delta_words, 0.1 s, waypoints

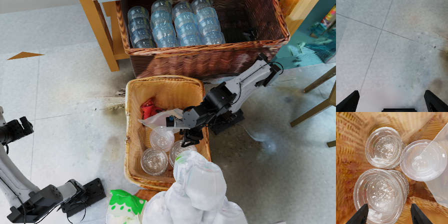R 61 842 229, -44 83 -34, -6 35 93, 61. L -569 770 238, -21 90 39, 87 -1 49, 95. Camera 1079, 0 92 38, 100 0 0

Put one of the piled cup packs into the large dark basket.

R left 1 down 17 near 2 cw 1 tipleft 1 close 1
